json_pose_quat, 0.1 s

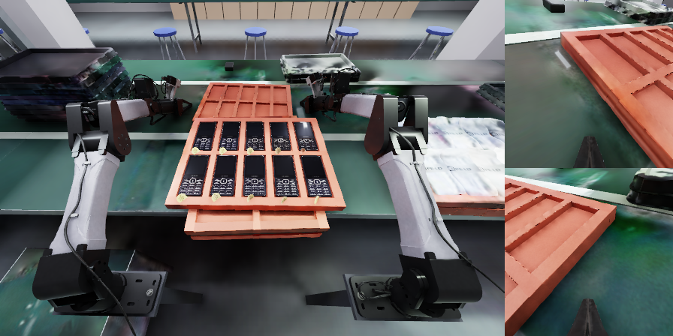R 704 -213 18, 73 50 -46, 53 -85 -8, 0. L 696 301 14, 71 -60 -38, -58 -80 18, 0. Camera -15 2 463, 61 1 -79, 1 -100 -1
{"right": {"position": [0.704, -0.213, 0.018], "rotation": [0.176, -0.826, -0.216, -0.491], "gripper": 0.000}, "left": {"position": [0.696, 0.301, 0.014], "rotation": [0.241, 0.804, -0.208, 0.502], "gripper": 0.000}}

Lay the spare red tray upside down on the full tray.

{"right": {"position": [0.705, -0.203, 0.018], "rotation": [0.187, -0.817, -0.223, -0.498]}, "left": {"position": [0.696, 0.292, 0.014], "rotation": [0.252, 0.796, -0.222, 0.503]}}
